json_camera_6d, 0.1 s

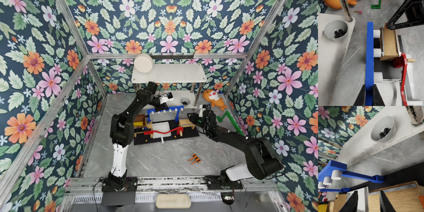R 219 68 917, -44 -32 84, 72 43 54, 32. L 55 13 906, 72 35 60, 15 76 -63, 11. Camera 908, 0 -63 -78
{"right": {"position": [0.219, 0.068, 0.917], "rotation": [0.533, -0.845, -0.043, 0.724, 0.430, 0.539], "gripper": 0.032}, "left": {"position": [0.055, 0.013, 0.906], "rotation": [0.677, -0.541, -0.499, 0.148, 0.764, -0.628], "gripper": 0.011}}

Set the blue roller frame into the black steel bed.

{"right": {"position": [0.219, 0.069, 0.917], "rotation": [0.532, -0.845, -0.043, 0.725, 0.429, 0.539], "gripper": 0.032}, "left": {"position": [0.056, 0.015, 0.910], "rotation": [0.676, -0.538, -0.503, 0.146, 0.768, -0.624], "gripper": 0.000}}
